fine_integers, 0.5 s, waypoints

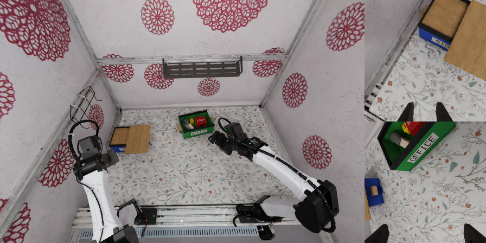R 309 -114 187, 54 39 -75, -27 -76 -59, 83. L 210 417 231, 50 25 -83, 47 -88 2, 28. Camera -115 52 888, 64 1 -77, -2 -100 -3
30906,-11416,18719,-24508,5866,-6236,8298,21049,41664,23057,-28005,-7156,-8652,2792

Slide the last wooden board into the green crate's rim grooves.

34014,-4464,17719,-22831,5514,-5537,8166,20656,42070,22857,-27681,-7304,-8728,2738
